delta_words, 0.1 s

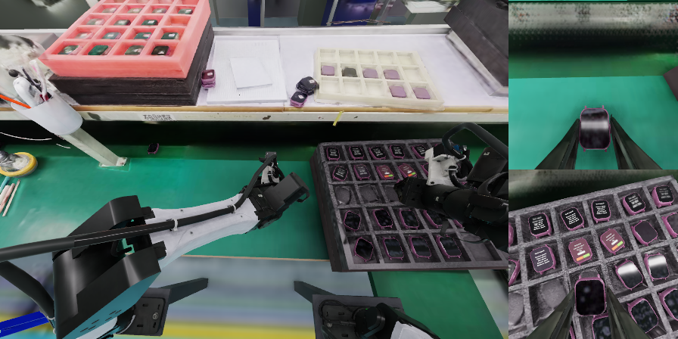R 388 423 172, 18 81 55, 96 -3 -27, 39. L 40 528 255, 5 64 76, 100 -3 -4, 39. Camera 565, -2 88 48, 100 2 0

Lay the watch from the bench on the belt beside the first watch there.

R up 6 away 1 tipaway 1 close 5 L left 1 up 5 away 1 ccw 1 close 5
